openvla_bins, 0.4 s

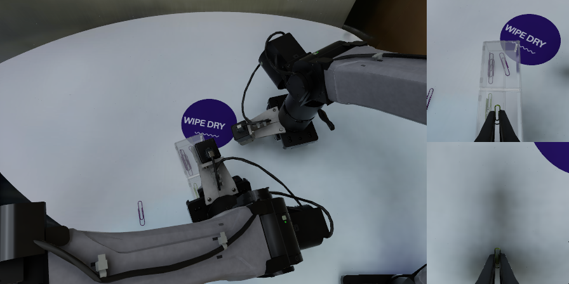R 146 -15 635, -1 33 94, -24 -92 32, 7. L -10 81 541, -31 -27 91, 92 -33 21, 7. Camera 599, 0 -37 -93

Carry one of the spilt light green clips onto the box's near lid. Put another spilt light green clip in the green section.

128 128 128 128 128 128 10 128 128 128 128 128 129 7
